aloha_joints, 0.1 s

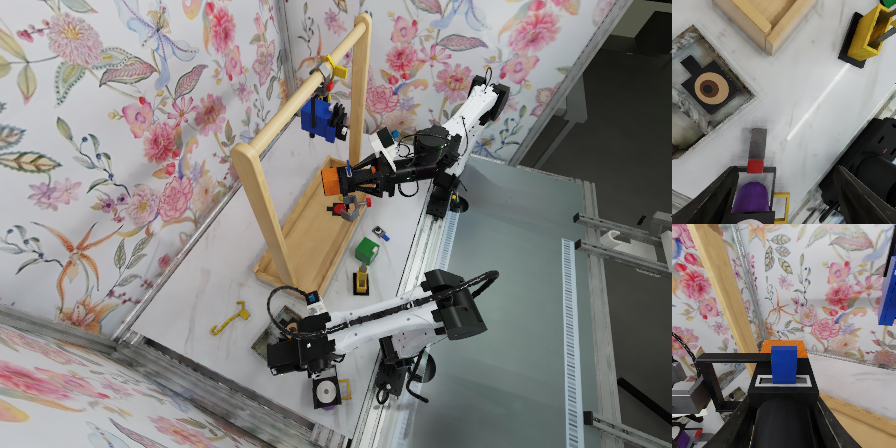R joints 71 77 62 11 40 11, 240 52 371, 86 51 -5, 50 -85 -16, 46. L joints 33 77 56 -76 18 83, 178 359 122, 7 -33 -94, -76 -63 16, 83. Camera 92 508 883, 22 -52 -83, -92 -38 -1
[0.580, 1.338, 0.971, -1.331, 0.319, 1.452, 0.89, 1.233, 1.340, 1.090, 0.184, 0.699, 0.199, 0.49]

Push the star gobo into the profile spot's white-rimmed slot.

[0.691, 1.380, 0.991, -1.290, 0.220, 1.672, 0.90, 1.266, 1.406, 1.192, 0.156, 0.797, 0.390, 0.34]
